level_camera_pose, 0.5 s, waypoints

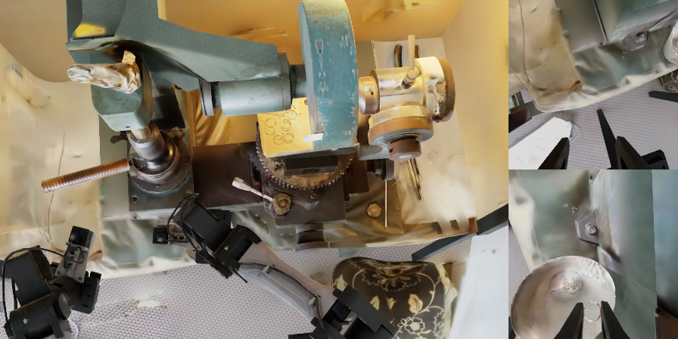R -102 1272 220, -28 90 33, 6 -33 94, 18. L -319 1206 120, 10 91 39, 97 0 -25, 45. Camera 1367, 0 97 26, 100 0 0
R475818305472590533506467594018 L420802280510591539597500475045

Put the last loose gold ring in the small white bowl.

R476831303485596523498476597014
